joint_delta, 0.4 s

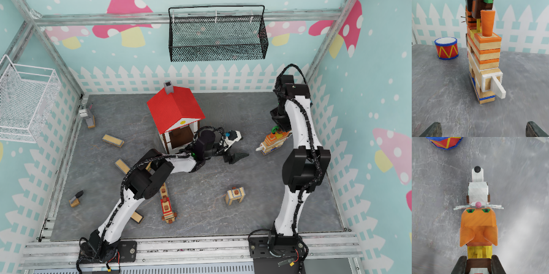R joints -4 118 118 -83 12 59, 417 -364 168, 10 -22 -97, -89 -46 1, 23. L joints -45 143 91 42 34 5, 382 -214 77, 17 -97 -15, -98 -18 3, 77. Camera -105 -27 986, 51 -3 -86, -3 -100 2

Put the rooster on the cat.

R495516523485492496477 L500500500500500500501
